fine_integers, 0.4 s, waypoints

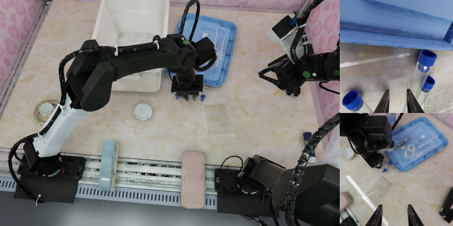R 242 -293 251, 44 48 -76, 72 -70 -3, 36. L 276 -119 17, -9 -23 -97, -2 -97 24, 25. Camera -99 -71 704, 41 3 -91, 8 -100 0
24208,-29284,25096,-24923,-10361,-9070,3611,27561,-11909,1674,29020,-452,-1336,2482

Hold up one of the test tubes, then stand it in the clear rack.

22610,-28454,26896,-23653,-11429,-9633,3618,27554,-11912,1674,29021,-429,-1340,2364
